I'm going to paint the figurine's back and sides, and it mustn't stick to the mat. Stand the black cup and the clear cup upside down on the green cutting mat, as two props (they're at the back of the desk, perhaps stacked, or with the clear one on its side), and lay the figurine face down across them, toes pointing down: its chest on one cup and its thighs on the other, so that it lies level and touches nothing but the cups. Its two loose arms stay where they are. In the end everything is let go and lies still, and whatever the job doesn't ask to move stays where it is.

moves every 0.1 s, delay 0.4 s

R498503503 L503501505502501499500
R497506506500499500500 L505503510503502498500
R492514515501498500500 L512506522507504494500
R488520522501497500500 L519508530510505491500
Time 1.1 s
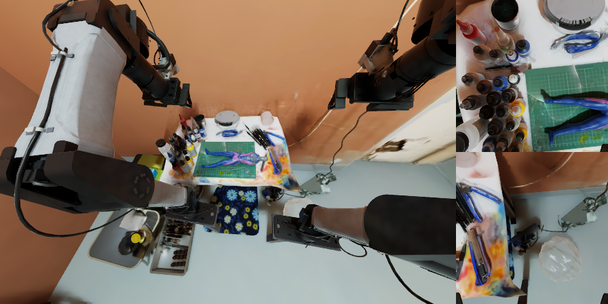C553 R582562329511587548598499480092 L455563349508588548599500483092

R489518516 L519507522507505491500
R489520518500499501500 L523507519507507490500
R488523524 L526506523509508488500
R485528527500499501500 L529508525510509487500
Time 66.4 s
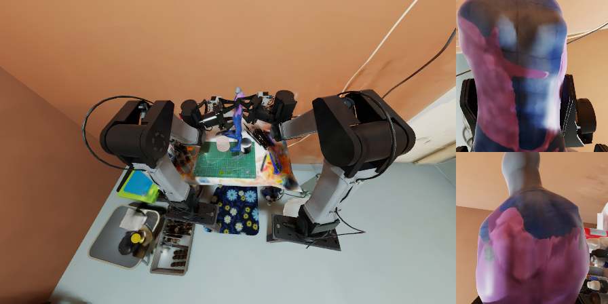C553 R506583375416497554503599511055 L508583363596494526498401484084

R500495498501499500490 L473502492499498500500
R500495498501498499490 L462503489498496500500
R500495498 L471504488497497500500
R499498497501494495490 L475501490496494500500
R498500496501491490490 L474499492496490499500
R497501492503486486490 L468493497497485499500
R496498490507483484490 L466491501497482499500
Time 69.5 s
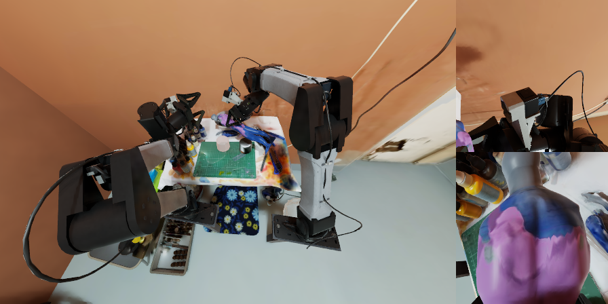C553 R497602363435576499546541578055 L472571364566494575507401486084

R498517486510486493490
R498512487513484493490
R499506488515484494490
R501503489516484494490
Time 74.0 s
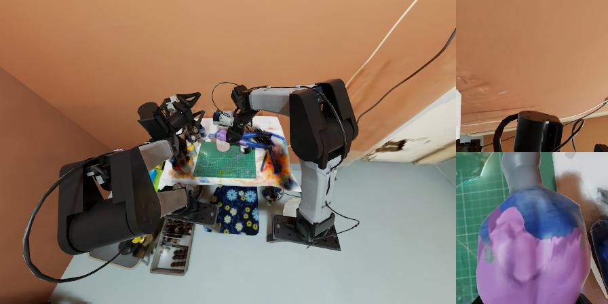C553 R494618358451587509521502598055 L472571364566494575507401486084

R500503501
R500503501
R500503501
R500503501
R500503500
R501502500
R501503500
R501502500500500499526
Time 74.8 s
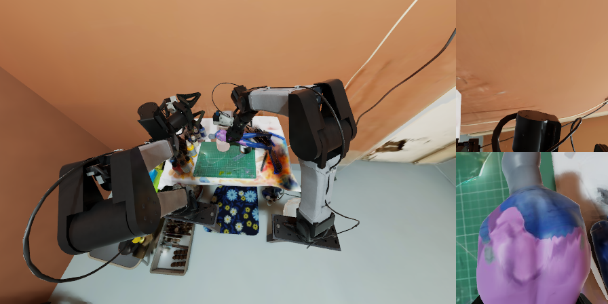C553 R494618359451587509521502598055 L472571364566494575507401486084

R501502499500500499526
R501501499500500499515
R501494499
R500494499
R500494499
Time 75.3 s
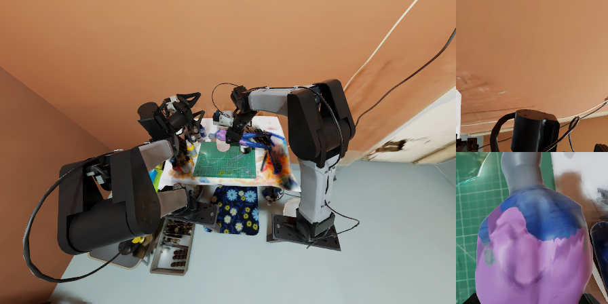C553 R494620359452587508521503598071 L472571364566494575507401486084

R501488499
R502483499
R505466499
R507448501503500502500
R509432503505500503500
R510423504506500503500
R511428505507500503500
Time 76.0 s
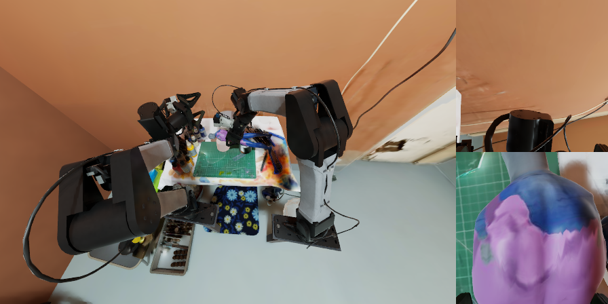C553 R495620357453588505521505598079 L472571364566494575507401486084

R510438505506499503500
R508456502505499503500
R505469503504499503500
R504484500
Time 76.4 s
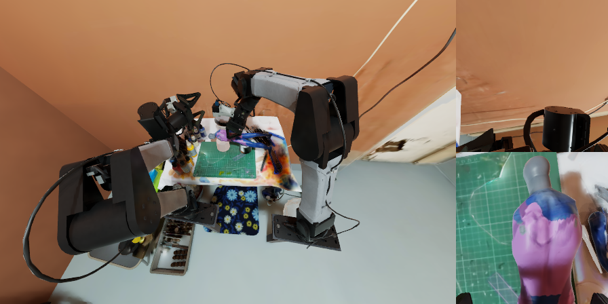C553 R497603356454589504522506597079 L472571364566494575507401486084

R502488500
R502493500
R502494500
R502493500
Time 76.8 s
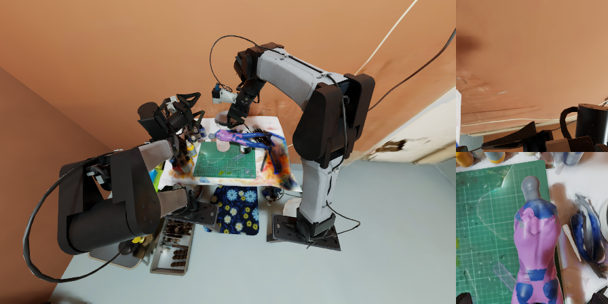C553 R499591357453588508522503598079 L472571364566494575507401486084

R502493500
R501495500
R500497499
R499498499
R500498499
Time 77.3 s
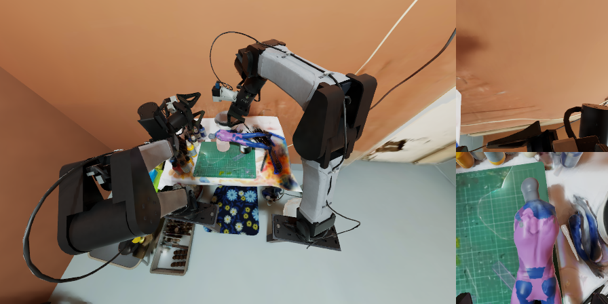C553 R499589357453588508522502598079 L472571364566494575507401486084

hold
hold
hold
hold
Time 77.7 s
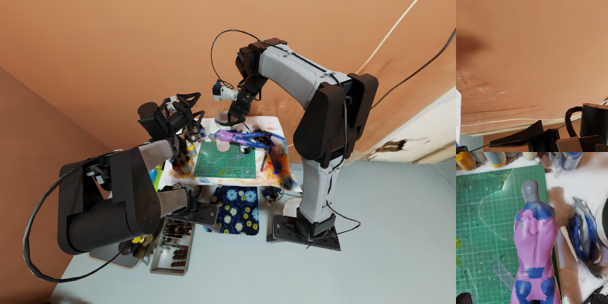C553 R499589358452587508521503598079 L472571364566494575507401486084

hold
hold
hold
hold
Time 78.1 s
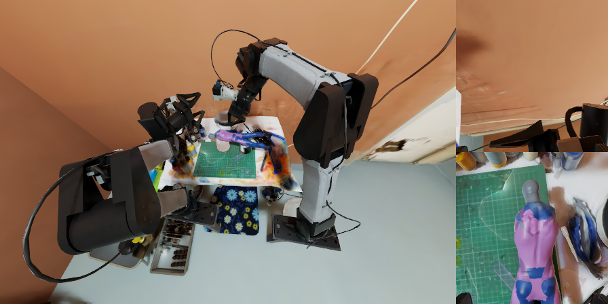C553 R499589357452587508521503598079 L472571364566494575507401486084

hold
hold
hold
hold
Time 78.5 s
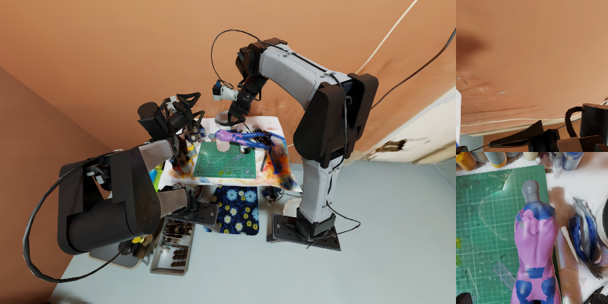C553 R499589357452587508521503598079 L472571364566494575507401486084

hold
hold
hold
hold
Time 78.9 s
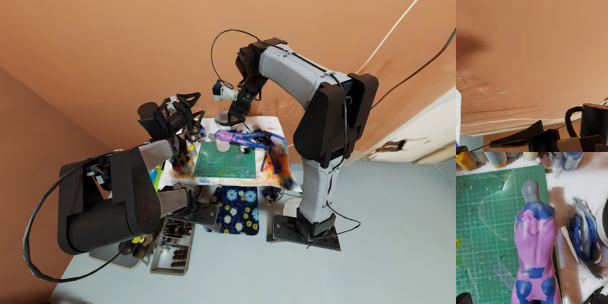C553 R499589357452587508521503598079 L472571364566494575507401486084

done
